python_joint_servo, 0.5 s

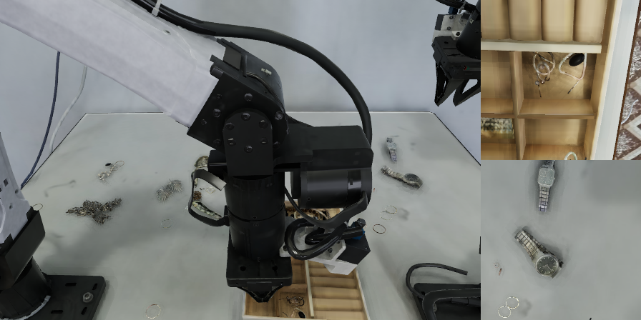R joints 0 77 71 -70 0 0, 269 -310 178, 25 0 -97, 1 -100 0, 24. L joints -90 100 67 -55 0 -1, -2 -8 57, 0 -6 -100, -100 -2 0, 19. Camera -245 -1 426, 81 5 -59, 4 -100 -2
right.servo_j([-0.003, 1.344, 1.237, -1.221, 0.006, -0.007])
right.gripper.move(0.024)
left.servo_j([-1.577, 1.748, 1.177, -0.954, 0.009, -0.022])
left.gripper.move(0.019)

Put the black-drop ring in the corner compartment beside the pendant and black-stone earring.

right.gripper.move(0.025)
left.servo_j([-1.574, 1.843, 1.184, -0.934, 0.011, 0.011])
left.gripper.move(0.017)
